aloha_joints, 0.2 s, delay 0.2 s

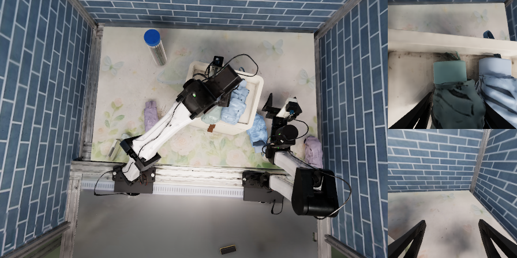R joints -1 84 11 69 8 -2, 360 -334 147, 98 -15 -9, -15 -99 5, 92. L joints -49 124 143 -84 -8 -39, 336 -42 264, 38 -22 -90, -17 -97 17, 66. Camera 124 24 926, 11 1 -99, 5 -100 -1
[-0.858, 2.168, 2.501, -1.465, -0.135, -0.683, 0.72, -0.011, 1.468, 0.188, 1.199, 0.132, -0.041, 1.00]

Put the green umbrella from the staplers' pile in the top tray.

[-0.869, 2.162, 2.551, -1.478, -0.101, -0.692, 0.72, -0.011, 1.468, 0.188, 1.199, 0.132, -0.041, 1.00]
